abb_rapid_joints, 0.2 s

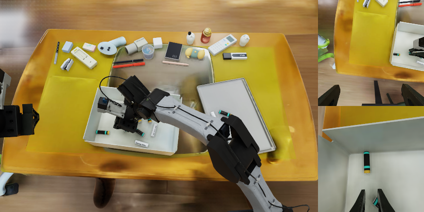R joints 46 136 110 -35 -27 -23, 341 152 63, -1 64 -77, 97 -17 -16, 20. L joints 12 76 97 -84 5 11, 272 355 307, 47 1 -88, 0 -100 -1, 92. Camera 36 21 818, 44 -3 -90, -6 -100 0
T_ROB_R: MoveAbsJ [45.7,135.5,110.4,-34.6,-27.1,-23.1], vmax, fine, tool0;
T_ROB_R: g_MoveTo 20.2;
T_ROB_L: MoveAbsJ [12.3,76.0,97.5,-83.7,5.2,11.4], vmax, fine, tool0;
T_ROB_L: g_MoveTo 92.2;

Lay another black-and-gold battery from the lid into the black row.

T_ROB_R: MoveAbsJ [42.4,125.9,102.7,-34.4,-27.2,-26.1], vmax, fine, tool0;
T_ROB_R: g_MoveTo 35.8;
